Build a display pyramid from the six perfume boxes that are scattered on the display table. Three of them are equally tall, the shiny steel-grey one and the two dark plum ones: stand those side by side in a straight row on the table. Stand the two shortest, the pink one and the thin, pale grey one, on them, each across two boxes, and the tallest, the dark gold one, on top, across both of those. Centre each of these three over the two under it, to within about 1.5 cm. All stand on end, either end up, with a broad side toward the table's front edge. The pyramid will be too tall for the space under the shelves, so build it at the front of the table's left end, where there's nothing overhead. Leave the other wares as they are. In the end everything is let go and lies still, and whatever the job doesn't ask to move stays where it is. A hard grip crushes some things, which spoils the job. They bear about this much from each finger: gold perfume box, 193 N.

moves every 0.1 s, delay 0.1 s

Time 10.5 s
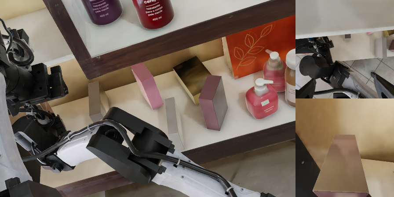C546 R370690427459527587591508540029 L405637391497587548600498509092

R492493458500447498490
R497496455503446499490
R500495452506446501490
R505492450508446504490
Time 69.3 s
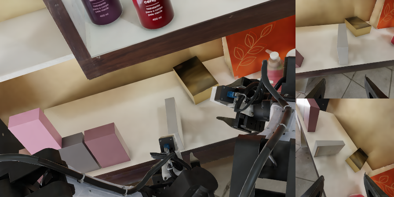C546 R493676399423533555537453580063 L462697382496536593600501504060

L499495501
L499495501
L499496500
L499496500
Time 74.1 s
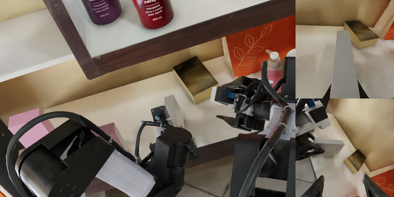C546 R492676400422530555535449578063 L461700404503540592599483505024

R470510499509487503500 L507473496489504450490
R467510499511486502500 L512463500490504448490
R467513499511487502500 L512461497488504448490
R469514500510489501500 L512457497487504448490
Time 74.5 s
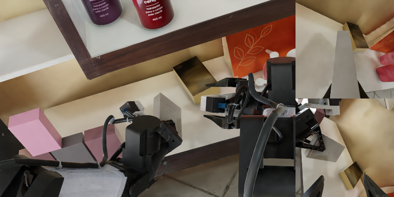C546 R483676403415520548523432569063 L458692403519547586582444512024

R471515500508491501500 L509452496486503449490
R472514500509492501500 L508450494486503450490
R476514499507494501500 L505449495487502454490
R479515498504496501500 L502449495488501458490
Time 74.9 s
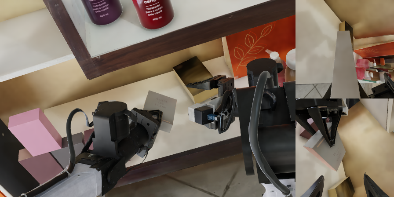C546 R473676406409511540515418555063 L455681402536548580548417529024

R485514498501498501500 L500454496491501466490
R490513498499500501500 L500458497494501472490
R494511498497501501500 L501467498497502480490
R496509498496501500500 L502474499498502486490
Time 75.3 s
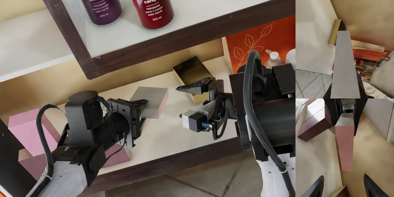C546 R468677407407506535512413548063 L451670401545545577519411541024

R497499502499502500500 L504492497498504493490
R497488506503502501500 L504505496497505497490
R497488506504502501500 L504506497498505498490
R498489506503502500500 L504506497498504499490
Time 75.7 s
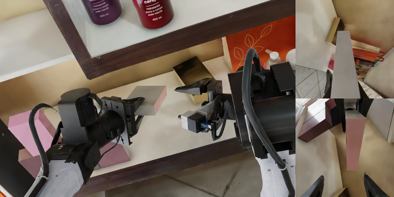C546 R468677407406506535512413548063 L450668400547544576513411544024

R499493504 L505505497499504499490
R499493504502503500500 L505505498499504499490
R499493504503503500500 L505505498499504499490
R499494504502503500500 L505505498499504499490
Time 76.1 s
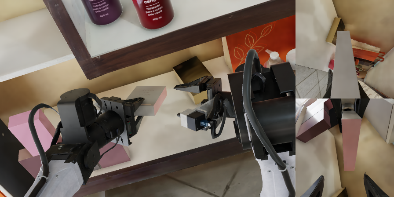C546 R467676407406505535513413547063 L450668400547544576513411544024

R499495503 L504505498499504499490
R499497502 L503504498
L502503499
hold
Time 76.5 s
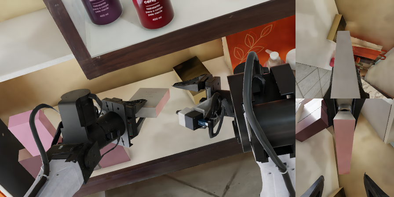C546 R467675408407505537513412546063 L451670400550545574513412545024

hold
hold
hold
R496505506498502500500
R491511512495505500500
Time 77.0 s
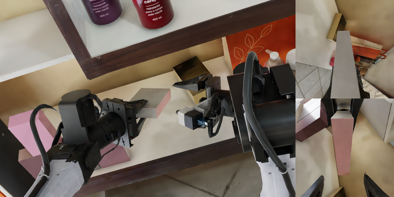C546 R467675408407505537514412546063 L452670400551545574514411544024

R481514514495503500500
R475517513495502500500
R478514509496500500500
R484513506496500499500
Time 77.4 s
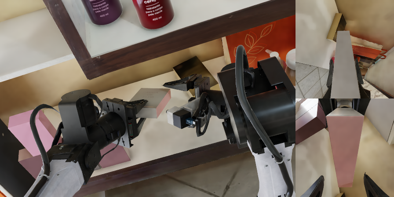C546 R460676411407505537514413547063 L452670400551545574514411544024

R492503504499500500500
R496494503502501501500
R499496502
R499499502
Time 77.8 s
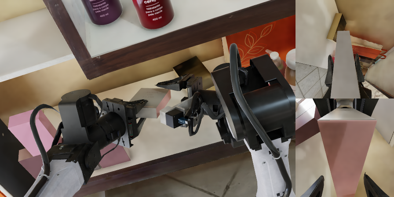C546 R457676412407504537514412546063 L452670400551545574514411544024

R500500501
hold
hold
R500500501500500500460
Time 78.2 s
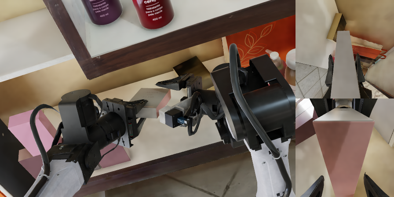C546 R457676412407504537515412546063 L452670400551545574514411544024

R500500501500500500460
R500500500500500500460
R500501500499500500475
R500501500500500500481
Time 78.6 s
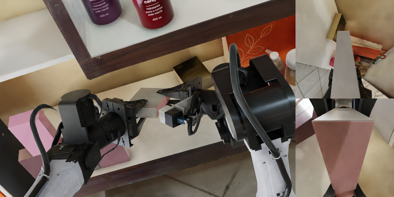C546 R457676412407504538515412546019 L452670400551545574514411544024

R500501500500500500481
R500501500500500500481
L499500500499499500536
L499500500499499500536
L499500500499499500527
hold
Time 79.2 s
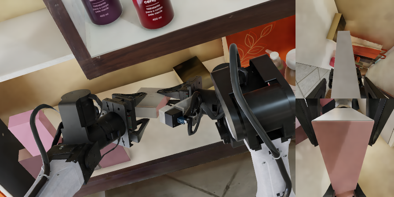C546 R457675412407504538515412545019 L452670400551544574514411544058

hold
hold
L499491494502502500500
L498482489504504500500
L488470478507504503500
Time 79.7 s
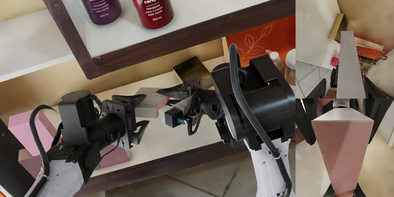C546 R457675412407504538515412545020 L451670398550546573513412546058

L480462470509504506500
R494496492500494500490 L469460471508500517500
R487491484500488501490 L463462475505496527500
R474484472500479502490 L458461479501497537509
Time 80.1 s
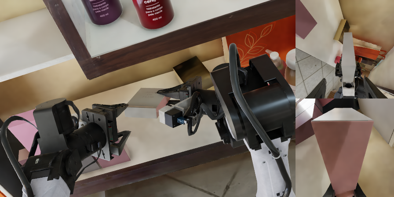C546 R456676412407504536514413546020 L441664388544552574518415549058

R463475462501472503490 L450459481498496544509
R454475453494467503490 L446452483496499548515
R450477447488464503490 L444450485492502549511
R447479448480465501490 L446443493492506547516
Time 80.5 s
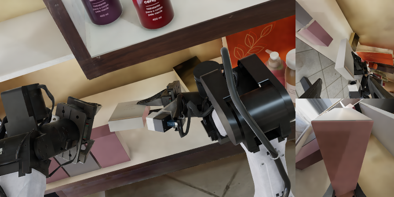C546 R443672402401503510503415553020 L427650379518569570546432556074

R446483452472467497490 L450439499492509545511
R454495472464480492490 L457442505493511539509
R463501491460491488490 L463446507493511535505
R474504507458501485490 L471457507495510528500
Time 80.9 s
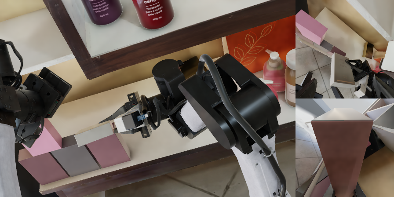C546 R424669389402504479482434573020 L413631378492577563572461557089

R478504515459506484490 L477466506496508522500
R483501518464508486490 L484479503497505515500
R485498519468508488490 L490485502498504510500
R489495516475507491490 L497490501501504505500
